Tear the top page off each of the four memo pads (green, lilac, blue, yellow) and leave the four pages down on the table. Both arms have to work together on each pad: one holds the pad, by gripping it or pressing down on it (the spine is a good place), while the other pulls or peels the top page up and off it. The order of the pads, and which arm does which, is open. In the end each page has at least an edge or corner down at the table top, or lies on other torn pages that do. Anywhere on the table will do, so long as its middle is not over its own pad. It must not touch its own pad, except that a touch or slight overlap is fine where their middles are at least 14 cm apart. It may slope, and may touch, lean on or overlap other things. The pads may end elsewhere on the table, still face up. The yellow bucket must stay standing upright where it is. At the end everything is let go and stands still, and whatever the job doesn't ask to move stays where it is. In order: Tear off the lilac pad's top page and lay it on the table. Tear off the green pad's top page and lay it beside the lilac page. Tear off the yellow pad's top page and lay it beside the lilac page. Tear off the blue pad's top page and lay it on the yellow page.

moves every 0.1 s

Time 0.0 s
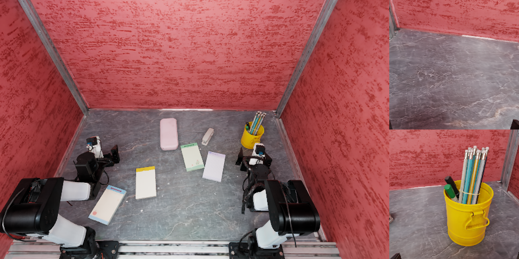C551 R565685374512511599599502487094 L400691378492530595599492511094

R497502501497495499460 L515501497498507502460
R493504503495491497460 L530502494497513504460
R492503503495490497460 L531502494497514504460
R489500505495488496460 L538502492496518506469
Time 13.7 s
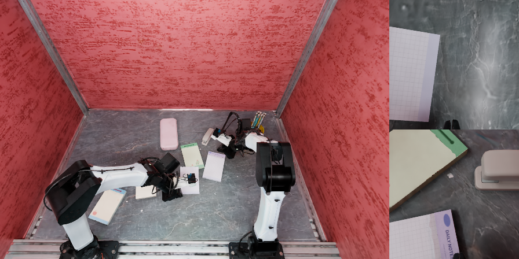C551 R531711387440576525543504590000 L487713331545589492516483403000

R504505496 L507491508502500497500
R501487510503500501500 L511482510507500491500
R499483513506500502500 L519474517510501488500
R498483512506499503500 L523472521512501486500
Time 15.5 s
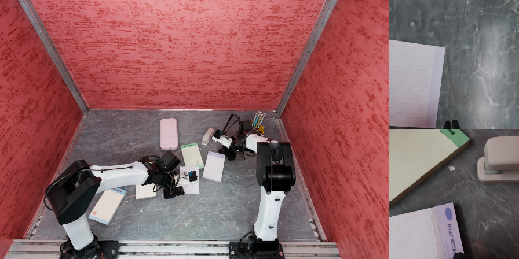C551 R532711387440576525544504590000 L490710333550586495514486402003

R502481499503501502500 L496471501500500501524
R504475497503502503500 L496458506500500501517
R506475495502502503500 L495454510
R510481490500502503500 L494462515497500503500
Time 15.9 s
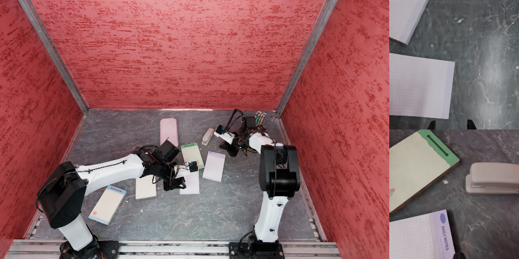C551 R533701389439572532544498590000 L491695338553585499515490402023

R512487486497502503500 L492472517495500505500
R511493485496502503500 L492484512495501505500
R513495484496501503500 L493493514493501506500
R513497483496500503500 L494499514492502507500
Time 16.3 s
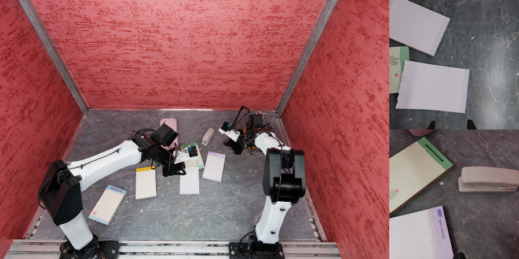C551 R538694388438570536547497588000 L491683346555584501515491402023

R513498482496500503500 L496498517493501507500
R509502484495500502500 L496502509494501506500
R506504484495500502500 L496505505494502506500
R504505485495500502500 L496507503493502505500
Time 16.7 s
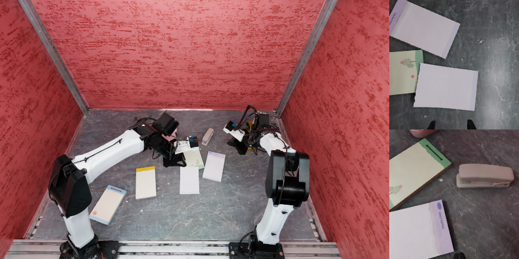C551 R541691386437568537547497588000 L491678352553585500515491402023

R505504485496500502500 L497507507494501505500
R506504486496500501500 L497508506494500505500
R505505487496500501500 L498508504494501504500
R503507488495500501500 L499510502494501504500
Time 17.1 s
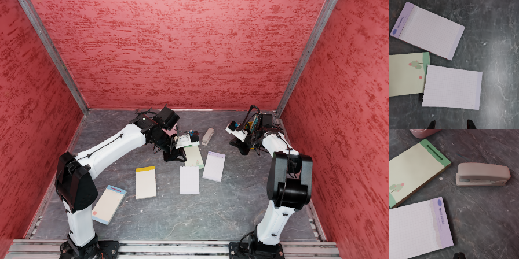C551 R543689385437568538548496588000 L492675356553585499515490402023

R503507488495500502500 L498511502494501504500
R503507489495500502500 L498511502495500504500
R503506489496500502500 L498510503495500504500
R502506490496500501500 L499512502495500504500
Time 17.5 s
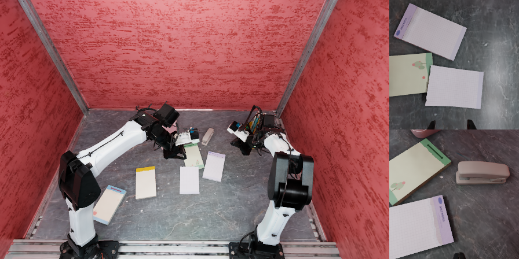C551 R544689385436567538548496588000 L492673358553585499515490402023

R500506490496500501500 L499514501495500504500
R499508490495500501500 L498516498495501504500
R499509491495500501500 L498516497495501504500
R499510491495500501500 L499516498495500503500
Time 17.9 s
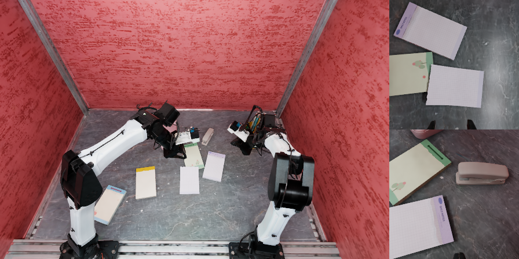C551 R544688384436567538548496588000 L491674358552586498514489402023

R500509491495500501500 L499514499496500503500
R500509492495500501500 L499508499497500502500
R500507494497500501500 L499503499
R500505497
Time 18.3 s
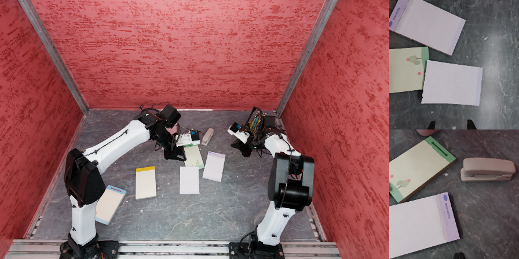C551 R544690382436568535548499588000 L491677357549587495515485402023

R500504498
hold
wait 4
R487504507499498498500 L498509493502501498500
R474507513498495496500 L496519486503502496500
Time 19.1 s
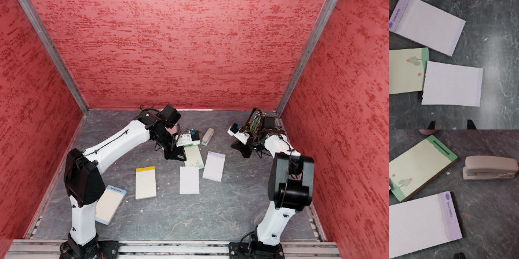C551 R543691382435568534547500588000 L491679356549587494514485402023

R466510518497494494500 L494524481504503495500
R461513523496494493500 L497516481508504492500
R463517522494496491500 L502509485511504488500
R468517520494497491500 L503507486512504488500
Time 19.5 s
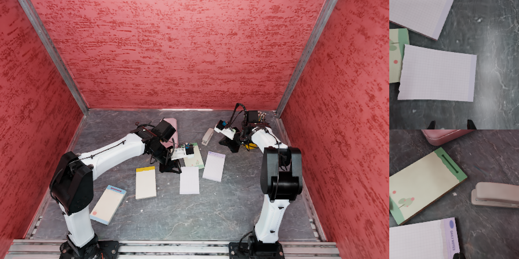C551 R530692388435571527537499593000 L486690349551586493512485402023

R468518520493497490500 L503510486511504488500
R468518518493497490500 L504512486511505488500
R470518517494498490500 L505511485511505489500
R480517510494499492500 L507504490510504490500
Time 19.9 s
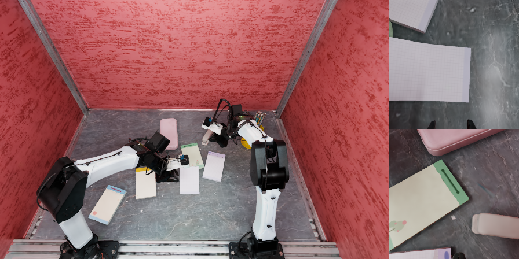C551 R518695394437575521531499595000 L484698344556582496509489401023

R484516508494500493500 L508500492509504491500
R487515509494500493500 L507498493508504491500
R486514510495500493500 L505500491507504493500
R485514507496499493500 L504501490506503494500
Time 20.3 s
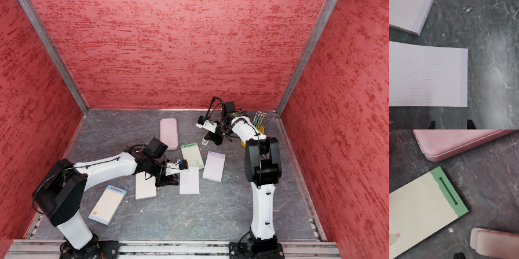C551 R514697397439578518529501596000 L484701342560580498506492400023

R488514503495500494500 L504499491506503494500
R491513504496500494500 L504498492506503494500
R493512504496501494500 L504497492505502495500
R493512504497501494500 L504496493505502495500
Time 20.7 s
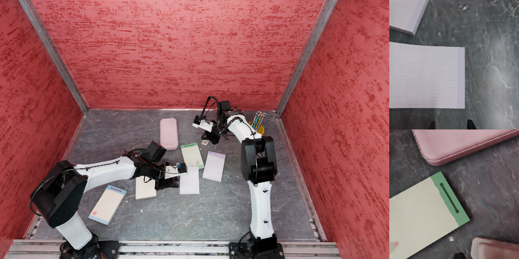C551 R511698398441579515527501596000 L484703340562578499505495400023

R492513504496500495500 L503497492505502496500
R492513504497500495500 L503497492504502496500
R495512503497501495500 L503496493504502496500
R497512500497501495500 L504494495503502497500
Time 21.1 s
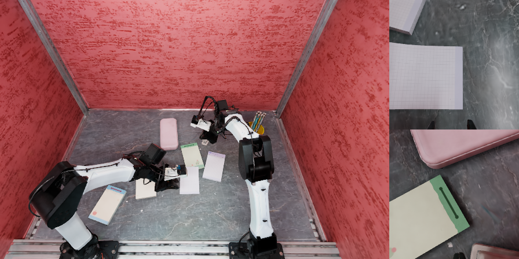C551 R509698399442580514526502597000 L484704339563577499504496400023

R499510500497501496500 L503493495503502497500
R499509501498501496500 L503493495503502497500
R499509502498502496500 L503493495503502497500
R499510502498502496500 L503495496502501498500
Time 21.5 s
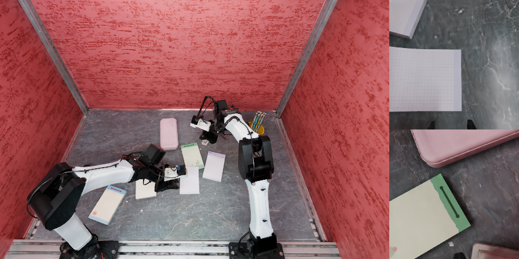C551 R509699399443581514526502596000 L484703339565576500503498400023

R499509502498501497500 L502497497
R499506500
R500502500
hold
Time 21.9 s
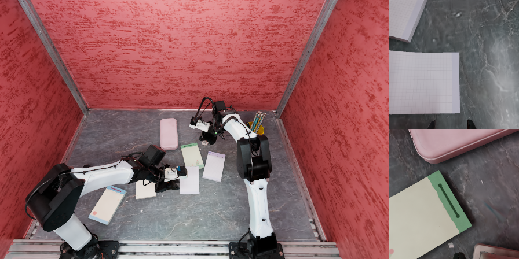C551 R509701399445582512527504596000 L485702338565576500502498400023

hold
R499498501
R499498501
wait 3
L511509502
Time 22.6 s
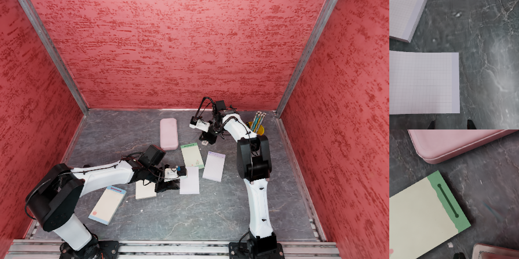C551 R509701399445582513527504596000 L485702338566575500502498400023

L523518504
L522518505
L525524510
L525519515502497500500
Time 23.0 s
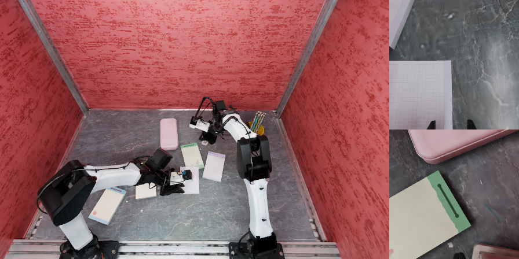C551 R509701399445582513527504596000 L491708337565576497500496400023

L525515516503497500500
L519517514503497500500
L514518513503497500500
L511519513502497500500
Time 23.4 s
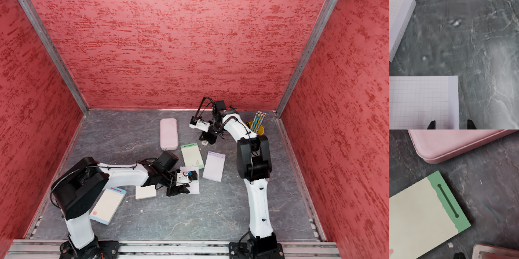C551 R509701399445582513527504596000 L496712338566575499501497400023

L508516511502498501500
L506513509
L505511509
L504512508
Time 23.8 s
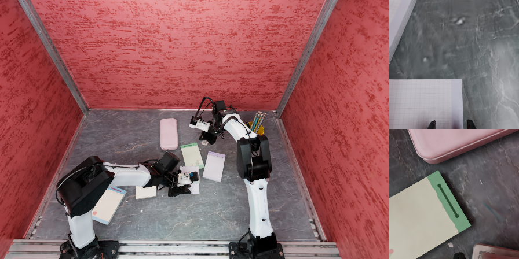C551 R509701399445582513527504596000 L497715339566575499501498400023

L503514508
L501515506
L500515505
L498515505
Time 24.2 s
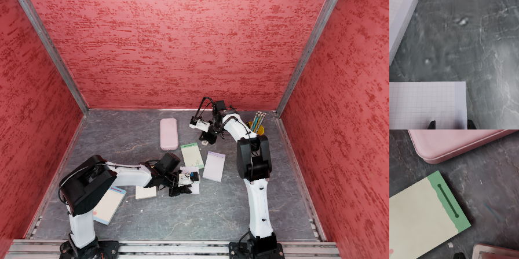C551 R509701399445582513527504596000 L498716340567574500501499400023

L496517503
L495517502500498503500
L495517502499498503500
L496515503500498503500
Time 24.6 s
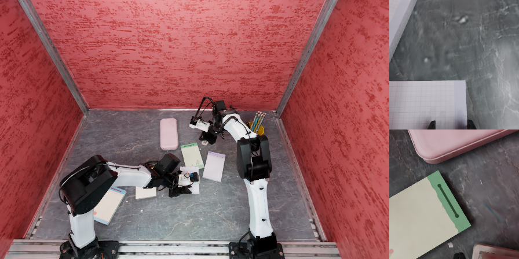C551 R509701399445582513527504596000 L498717339567574500502499400023

L497514504500498503500
L496514503499498503500
L496514503499498503500
L496512502499498503500
